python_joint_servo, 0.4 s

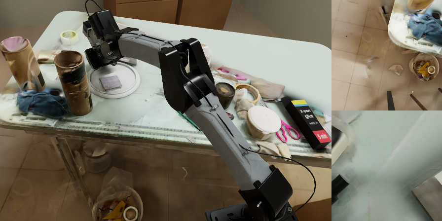R joints 28 160 140 -26 0 0, 608 19 14, 62 32 -72, 46 -89 0, 38. L joints 12 76 99 -85 7 11, 273 334 315, 47 -2 -88, -2 -100 1, 92. Camera -87 -5 555, 61 -24 -76, -23 -97 11
right.servo_j([0.482, 2.786, 2.439, -0.454, 0.000, 0.006])
right.gripper.move(0.038)
left.servo_j([0.203, 1.335, 1.721, -1.478, 0.118, 0.188])
left.gripper.move(0.092)

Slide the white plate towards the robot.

right.servo_j([0.487, 2.633, 2.225, -0.561, 0.005, 0.011])
right.gripper.move(0.037)
